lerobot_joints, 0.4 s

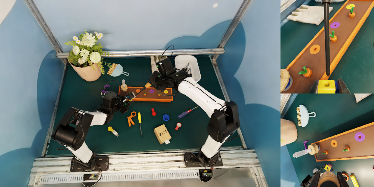R joints 31 103 89 -38 -9 64, 401 -40 196, 44 43 -79, -37 -72 -59, 26. L joints -22 100 34 35 23 31, 356 86 73, 58 -66 -48, -81 -52 -28, 26. Camera -88 44 935, 49 -2 -87, -3 -100 1
{"right_j1.pos": 30.7, "right_j2.pos": 102.9, "right_j3.pos": 88.8, "right_j4.pos": -37.9, "right_j5.pos": -9.1, "right_j6.pos": 64.4, "right_grip.pos": 29, "left_j1.pos": -22.2, "left_j2.pos": 99.6, "left_j3.pos": 33.6, "left_j4.pos": 35.2, "left_j5.pos": 22.5, "left_j6.pos": 30.6, "left_grip.pos": 28}

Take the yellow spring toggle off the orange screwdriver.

{"right_j1.pos": 30.7, "right_j2.pos": 102.9, "right_j3.pos": 88.8, "right_j4.pos": -37.8, "right_j5.pos": -9.1, "right_j6.pos": 64.4, "right_grip.pos": 0, "left_j1.pos": -19.3, "left_j2.pos": 83.3, "left_j3.pos": 34.5, "left_j4.pos": 10.6, "left_j5.pos": 15.6, "left_j6.pos": 23.4, "left_grip.pos": 0}
